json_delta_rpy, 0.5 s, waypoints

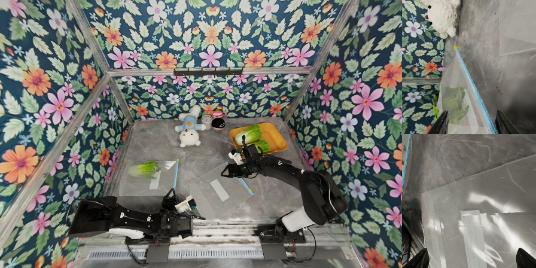R 262 -82 86, 10 67 -73, 27 -73 -63, 83. L 165 199 74, 94 2 -34, -32 -21 -92, 48. Camera -124 52 890, 64 1 -77, 0 -100 -1

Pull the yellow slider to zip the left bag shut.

{"right": {"position": {"x": 0.1, "y": 0.1, "z": 0.0}, "rotation": {"roll": 0.0, "pitch": 0.1, "yaw": -0.1}, "grip": 0.85}, "left": {"position": {"x": -0.6, "y": -17.1, "z": 10.2}, "rotation": {"roll": 0.2, "pitch": -1.6, "yaw": 0.1}}}
